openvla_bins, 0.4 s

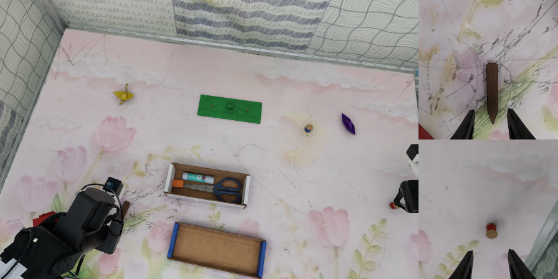R 473 146 697, -1 34 94, 100 -2 2, 41. L -232 199 699, 8 7 99, 94 32 -10, 39. Camera 767, 1 -35 -94

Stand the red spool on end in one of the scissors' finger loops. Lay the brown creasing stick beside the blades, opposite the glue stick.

129 132 138 128 128 128 121 128 130 139 128 127 126 117
